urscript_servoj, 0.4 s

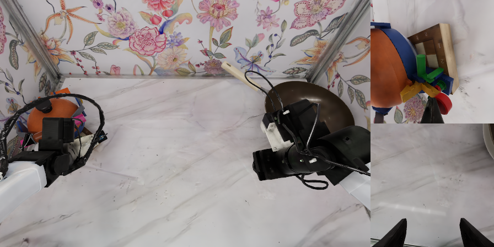R joints 22 71 67 -67 4 11, 248 -215 180, 34 6 -94, 18 -98 0, 70. L joints -1 79 42 -19 -22 61, 333 357 89, 54 35 -76, -62 -44 -65, 0. Camera 8 8 696, 58 -1 -81, 0 -100 1
servoj([0.3867, 1.2403, 1.1737, -1.1625, 0.0675, 0.1920]) # right
rq_move(67) # right
servoj([-0.0261, 1.3772, 0.7369, -0.3292, -0.3781, 1.0614]) # left
rq_move(255) # left

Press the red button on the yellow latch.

rq_move(64) # right
servoj([-0.0268, 1.3999, 0.6728, -0.2476, -0.3738, 1.0683]) # left
